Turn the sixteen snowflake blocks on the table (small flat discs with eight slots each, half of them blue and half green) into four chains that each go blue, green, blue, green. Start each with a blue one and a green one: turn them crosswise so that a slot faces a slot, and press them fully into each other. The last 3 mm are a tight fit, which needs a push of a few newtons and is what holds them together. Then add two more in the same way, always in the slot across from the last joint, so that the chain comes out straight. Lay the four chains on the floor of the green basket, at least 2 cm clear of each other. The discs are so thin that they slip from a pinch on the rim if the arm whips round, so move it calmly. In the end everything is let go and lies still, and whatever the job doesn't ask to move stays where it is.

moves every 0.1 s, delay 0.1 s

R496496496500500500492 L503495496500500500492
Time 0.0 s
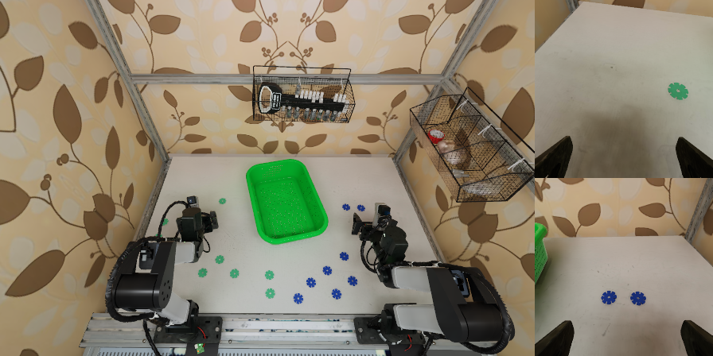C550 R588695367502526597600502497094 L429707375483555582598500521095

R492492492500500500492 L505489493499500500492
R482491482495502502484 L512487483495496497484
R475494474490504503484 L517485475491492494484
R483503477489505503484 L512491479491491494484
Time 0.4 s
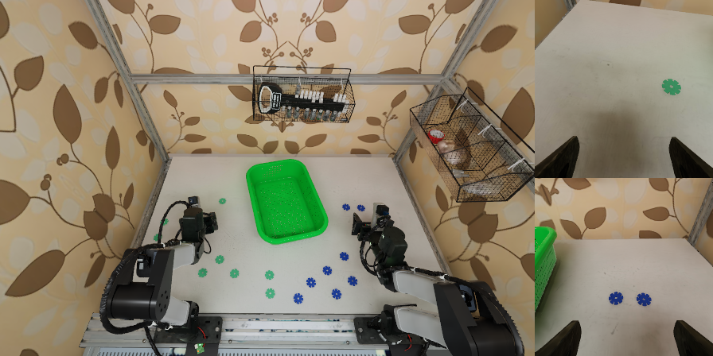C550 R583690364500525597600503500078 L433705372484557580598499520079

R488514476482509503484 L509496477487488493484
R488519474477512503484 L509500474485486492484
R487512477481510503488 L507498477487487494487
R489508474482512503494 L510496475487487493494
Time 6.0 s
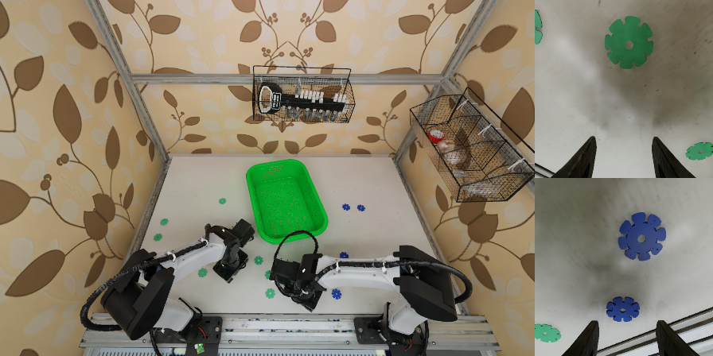C550 R522716300500600500584500446051 L467715322501600499561500579052

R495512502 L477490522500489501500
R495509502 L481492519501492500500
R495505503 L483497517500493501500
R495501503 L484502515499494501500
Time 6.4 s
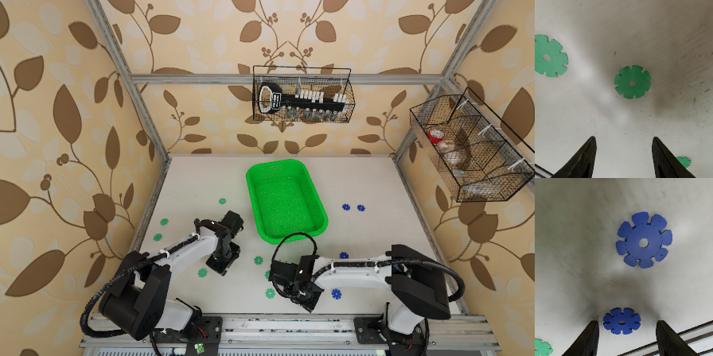C550 R521719300501600500584499446051 L461713327501600500552499585052

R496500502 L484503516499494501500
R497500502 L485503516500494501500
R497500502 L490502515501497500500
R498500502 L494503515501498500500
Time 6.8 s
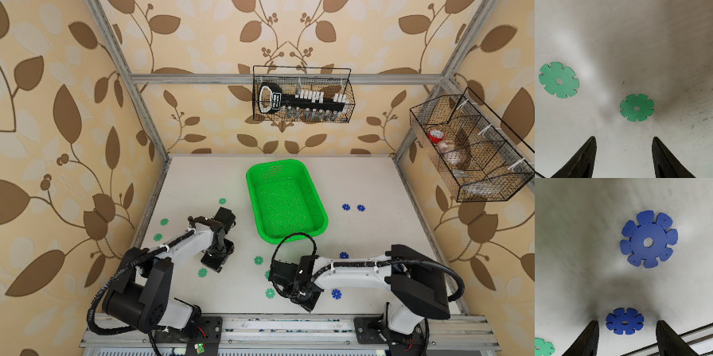C550 R521719301500600500584500446051 L455714330500600498545501589052

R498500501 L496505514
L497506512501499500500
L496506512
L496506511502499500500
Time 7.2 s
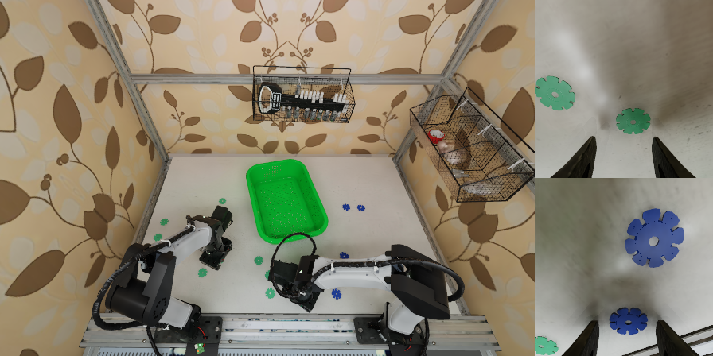C550 R520719301499600500584501446051 L454716332500600498543501590052

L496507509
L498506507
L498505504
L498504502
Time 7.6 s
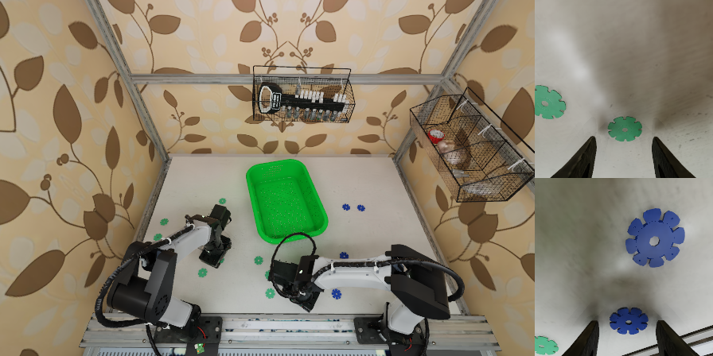C550 R520719301499600500584501446051 L453717334501600500542499591052

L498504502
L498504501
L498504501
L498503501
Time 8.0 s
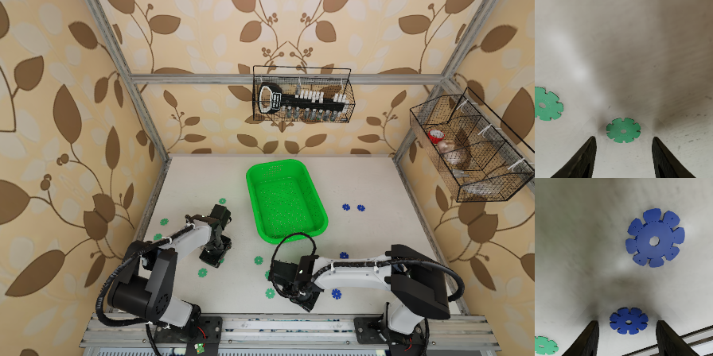C550 R520719301499600500584501446051 L453717334501600500542499591052

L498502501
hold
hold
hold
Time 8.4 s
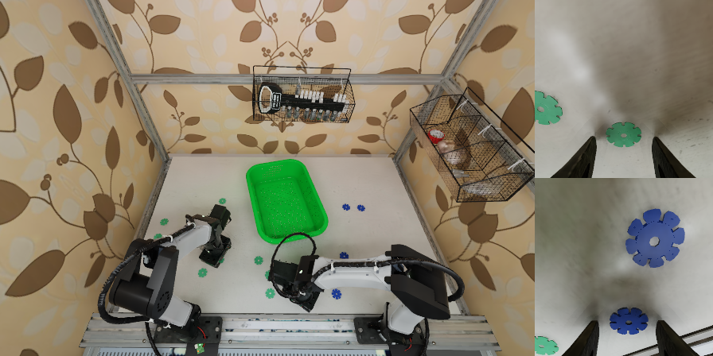C550 R520719301499600500584501446051 L453718334501600500542500591052

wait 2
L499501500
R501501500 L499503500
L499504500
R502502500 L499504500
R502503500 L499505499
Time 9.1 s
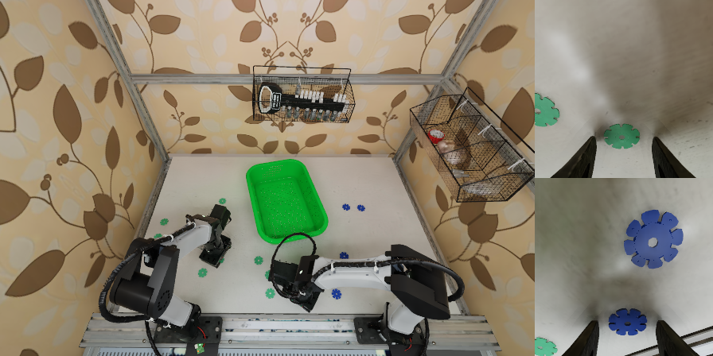C550 R521719301500600500584501446051 L453718335501600500542500591052

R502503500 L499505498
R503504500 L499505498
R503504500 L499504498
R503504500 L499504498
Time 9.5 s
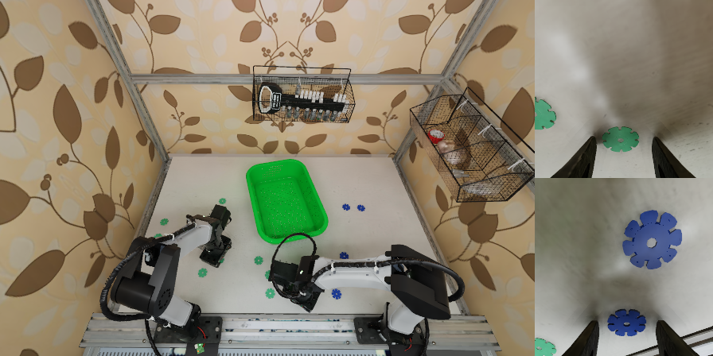C550 R521719301499600501584501446051 L453719335501600500542499591052

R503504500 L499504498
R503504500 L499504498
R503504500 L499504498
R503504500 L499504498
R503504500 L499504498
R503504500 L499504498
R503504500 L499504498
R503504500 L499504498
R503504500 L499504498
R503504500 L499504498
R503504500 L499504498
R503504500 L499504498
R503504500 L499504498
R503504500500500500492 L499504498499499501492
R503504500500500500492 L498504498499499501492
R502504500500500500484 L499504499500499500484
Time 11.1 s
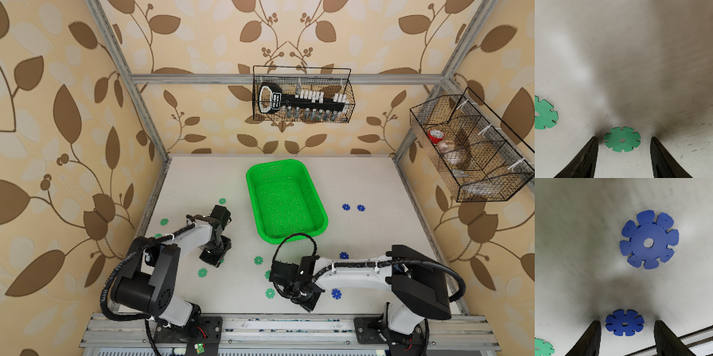C550 R521719301500600500584500446045 L452719334500600499542500591047

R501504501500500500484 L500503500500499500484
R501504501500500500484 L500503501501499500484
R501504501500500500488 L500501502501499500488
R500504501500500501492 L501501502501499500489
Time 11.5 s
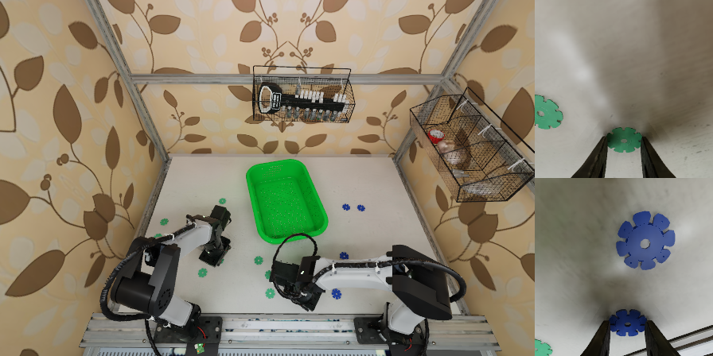C550 R521719300500600500584500446031 L452719334500600499542501591031

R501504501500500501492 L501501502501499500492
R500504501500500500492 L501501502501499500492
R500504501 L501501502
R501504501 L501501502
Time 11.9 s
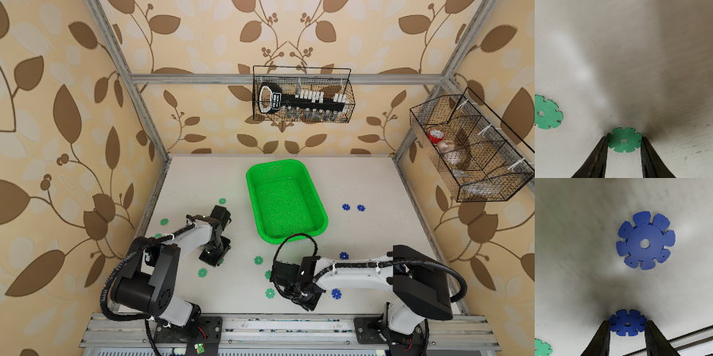C550 R521719300500600500584501446031 L452719334500600499542501591031

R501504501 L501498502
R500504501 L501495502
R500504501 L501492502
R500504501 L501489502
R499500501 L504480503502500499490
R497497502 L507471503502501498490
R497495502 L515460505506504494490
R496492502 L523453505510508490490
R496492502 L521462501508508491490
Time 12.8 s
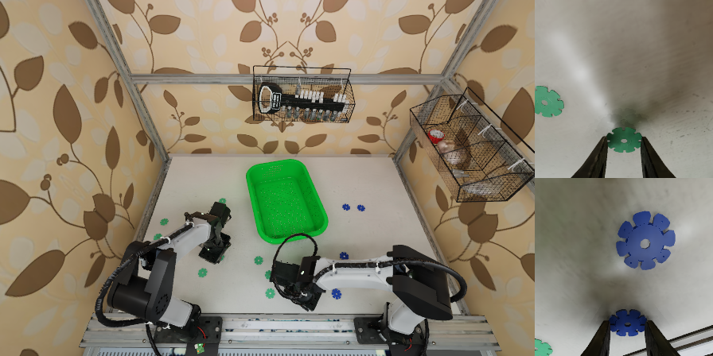C550 R522719300500600500584500446031 L454713336502600503543497590031

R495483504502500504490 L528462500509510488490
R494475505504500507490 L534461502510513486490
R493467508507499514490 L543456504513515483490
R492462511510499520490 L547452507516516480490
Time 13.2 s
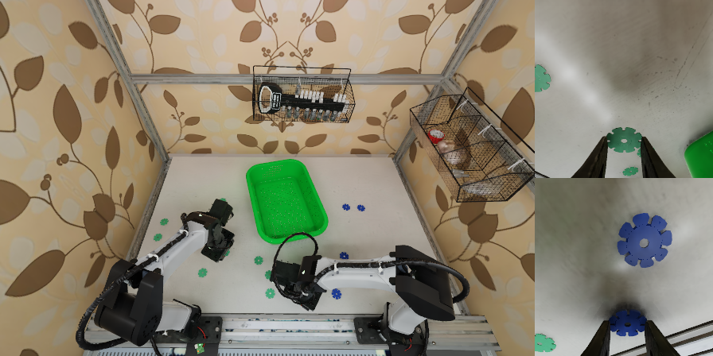C550 R521717301498600502584503446031 L460705336511599512550484585031

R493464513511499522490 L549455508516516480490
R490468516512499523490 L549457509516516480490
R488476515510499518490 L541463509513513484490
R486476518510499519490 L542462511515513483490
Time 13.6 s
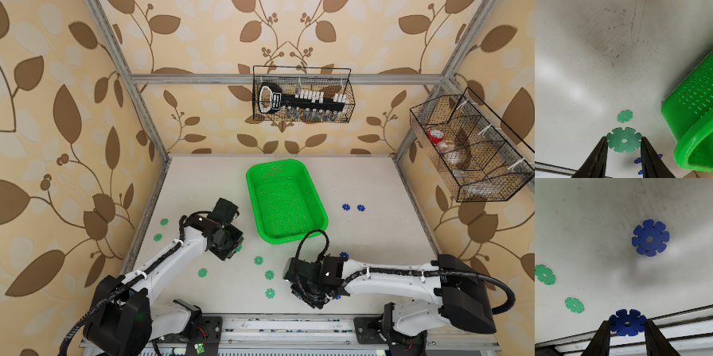C550 R522708302480597511582523447031 L472696337527594520558467575031

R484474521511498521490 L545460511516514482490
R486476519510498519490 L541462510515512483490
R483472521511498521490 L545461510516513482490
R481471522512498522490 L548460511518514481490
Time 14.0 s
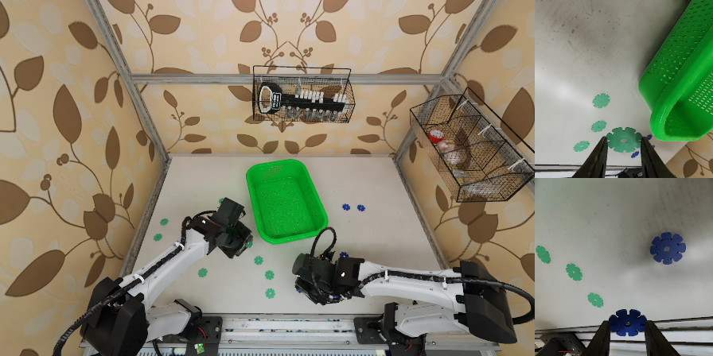C550 R521704306466592518578538450031 L481692338539588525561455565031

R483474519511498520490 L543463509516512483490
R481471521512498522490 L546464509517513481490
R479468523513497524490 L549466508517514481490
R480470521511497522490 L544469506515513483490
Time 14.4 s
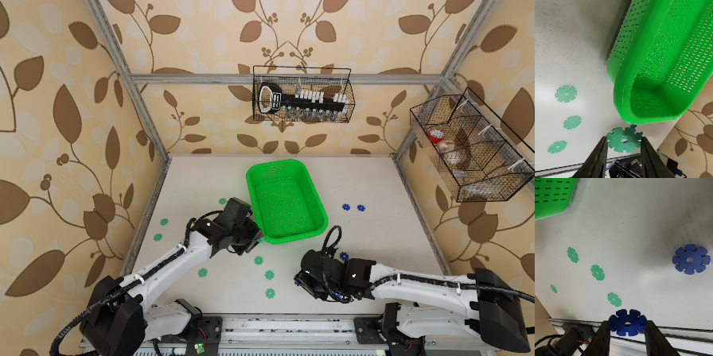C550 R520701311454585525571552453031 L492687340552580530560441553031

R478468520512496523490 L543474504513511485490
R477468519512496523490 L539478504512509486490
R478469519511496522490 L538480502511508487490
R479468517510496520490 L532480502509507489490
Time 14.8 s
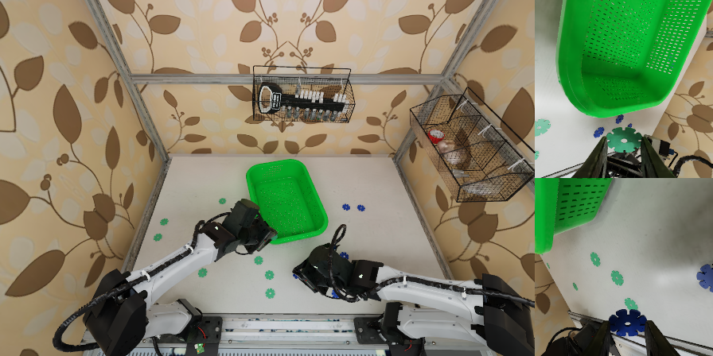C550 R519699316444577531563564457031 L503685341562572532559431542031

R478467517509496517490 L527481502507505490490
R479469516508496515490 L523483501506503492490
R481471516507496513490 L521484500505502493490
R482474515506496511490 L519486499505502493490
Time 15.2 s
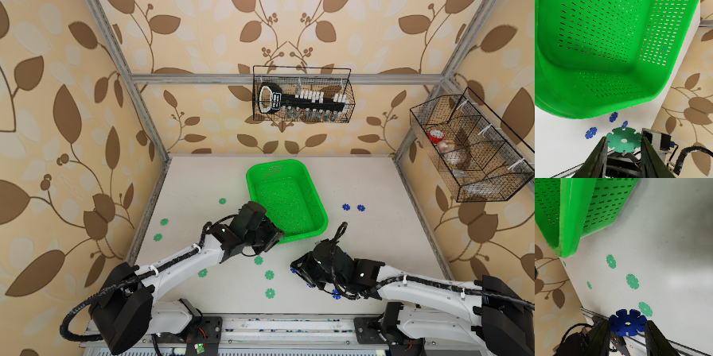C550 R517696319438570534558571460031 L508685340566569531558428538031

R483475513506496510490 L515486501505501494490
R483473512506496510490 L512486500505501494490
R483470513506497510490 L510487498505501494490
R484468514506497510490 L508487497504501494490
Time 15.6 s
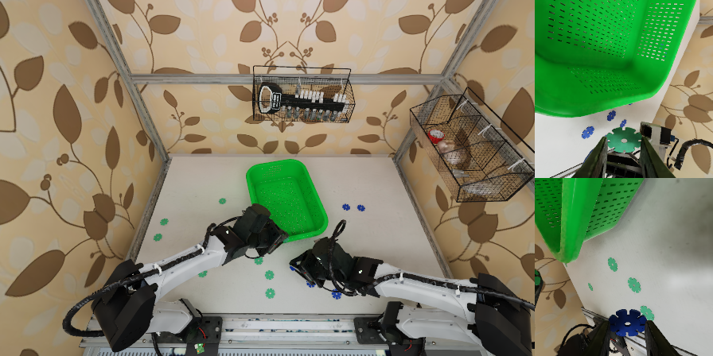C550 R516697321437570533558571460031 L511686339567568531557427537031

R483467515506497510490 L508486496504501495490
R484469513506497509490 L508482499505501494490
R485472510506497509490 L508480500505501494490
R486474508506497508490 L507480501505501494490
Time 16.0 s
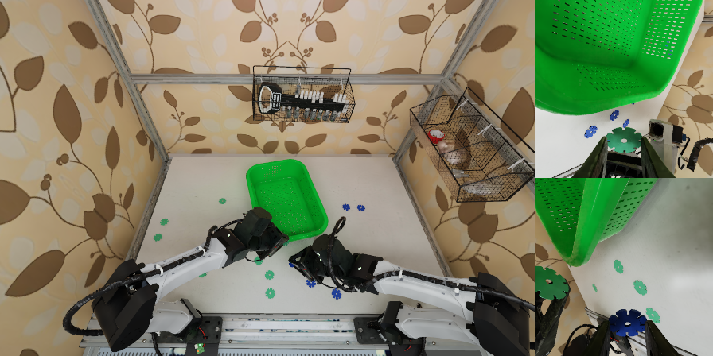C550 R516695323436569534557572460031 L511688338566569531558428538031

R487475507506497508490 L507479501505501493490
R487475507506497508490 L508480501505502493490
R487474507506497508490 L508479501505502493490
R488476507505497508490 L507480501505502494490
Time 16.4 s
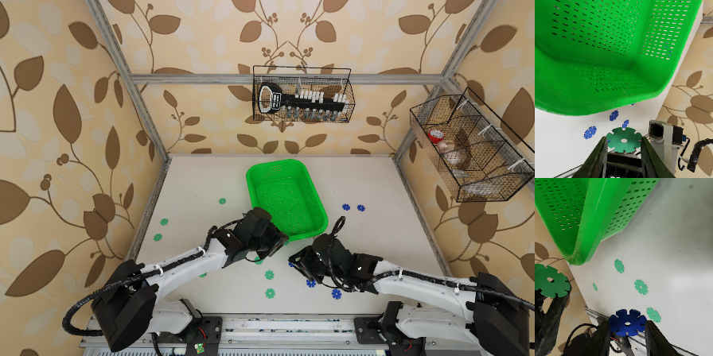C550 R515694323435568534556573461031 L511686338567567532556426537031

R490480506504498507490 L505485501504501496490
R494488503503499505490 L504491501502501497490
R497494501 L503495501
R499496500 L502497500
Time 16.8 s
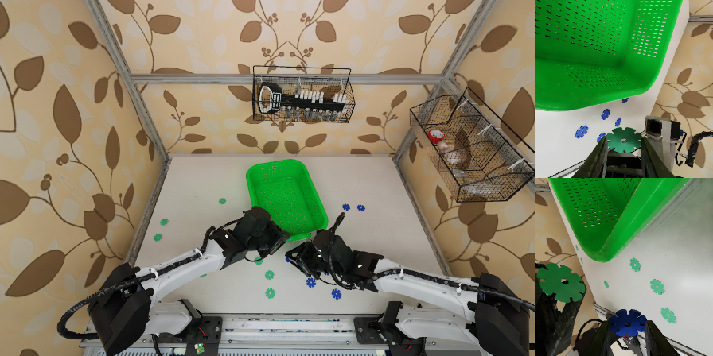C550 R512689325431563535553577465031 L512683339569564534554423534031

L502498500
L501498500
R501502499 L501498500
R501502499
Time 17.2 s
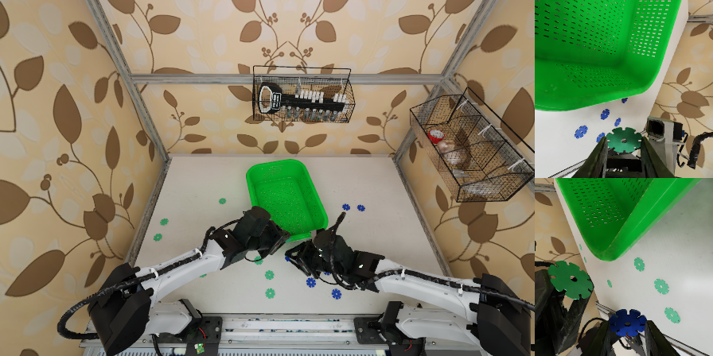C550 R512688325430562536552578466031 L513683338569564534554423534031

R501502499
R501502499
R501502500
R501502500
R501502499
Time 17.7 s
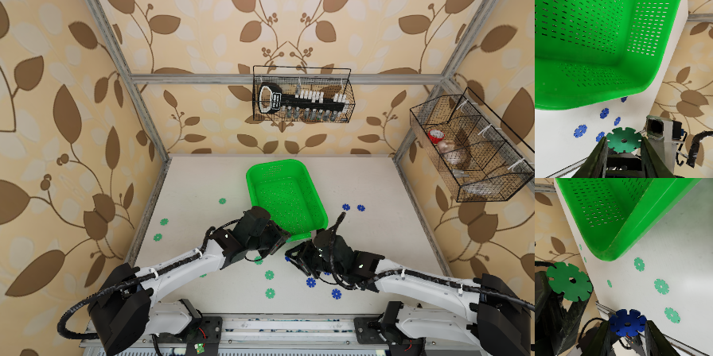C550 R512688325430562536552578466031 L513683338570563533554423534031

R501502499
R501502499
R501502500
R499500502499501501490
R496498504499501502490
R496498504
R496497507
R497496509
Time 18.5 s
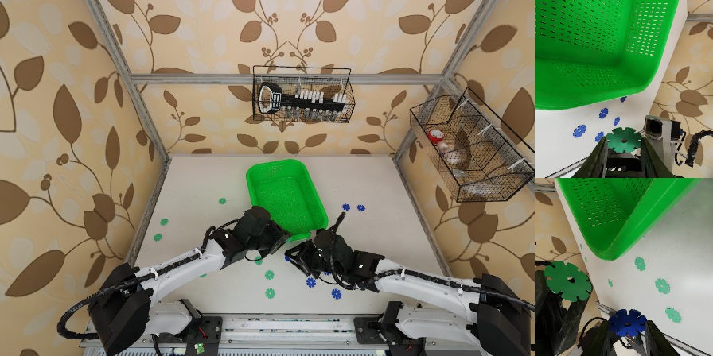C550 R512688325430561536551579465031 L513682338570563533554423534031

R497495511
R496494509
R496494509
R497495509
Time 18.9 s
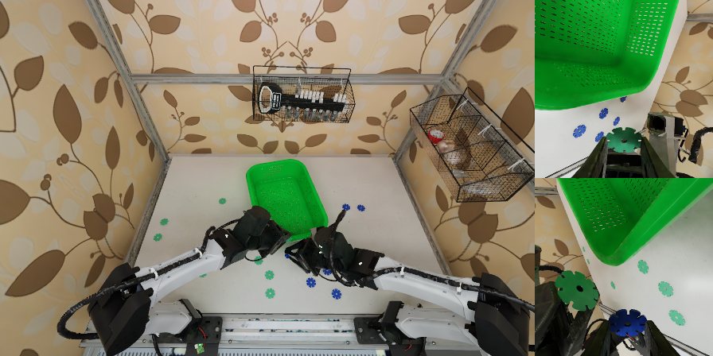C550 R512687327429561536550579464031 L513682338570563533554423534031

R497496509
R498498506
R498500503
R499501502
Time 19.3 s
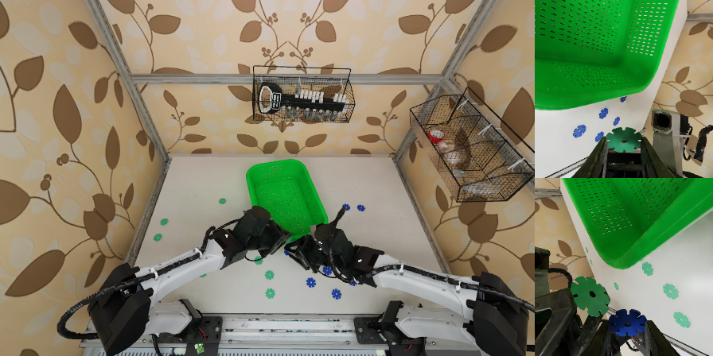C550 R512685329429560537549580465031 L513682338570563533554423534031

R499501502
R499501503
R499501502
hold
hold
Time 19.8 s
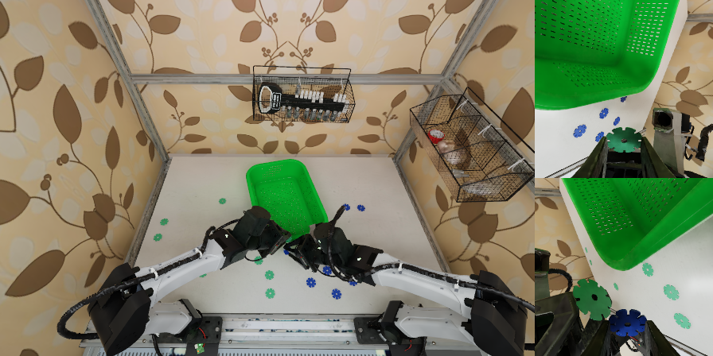C550 R511685329429560536549579465031 L513683338570563533554423534031

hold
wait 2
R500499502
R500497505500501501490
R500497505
